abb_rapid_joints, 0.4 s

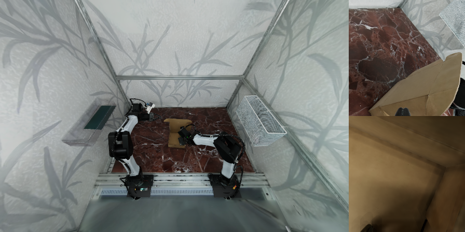R joints 46 108 60 -16 14 23, 319 -37 17, 46 14 -88, 32 -95 2, 66. L joints 4 103 81 -33 66 9, 420 175 229, 28 -90 -32, -63 -43 65, 0. Camera -116 47 878, 64 0 -77, 0 -100 -1
T_ROB_R: MoveAbsJ [46.0,107.7,60.0,-15.7,13.9,23.2], vmax, fine, tool0;
T_ROB_R: g_MoveTo 65.8;
T_ROB_L: MoveAbsJ [4.0,102.8,81.1,-32.9,66.4,9.2], vmax, fine, tool0;
T_ROB_L: g_MoveTo 0.0;

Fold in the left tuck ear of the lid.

T_ROB_R: MoveAbsJ [46.0,108.2,59.7,-18.3,14.5,23.0], vmax, fine, tool0;
T_ROB_R: g_MoveTo 66.0;
T_ROB_L: MoveAbsJ [-1.1,103.9,79.1,-23.6,65.1,-0.7], vmax, fine, tool0;
T_ROB_L: g_MoveTo 0.4;
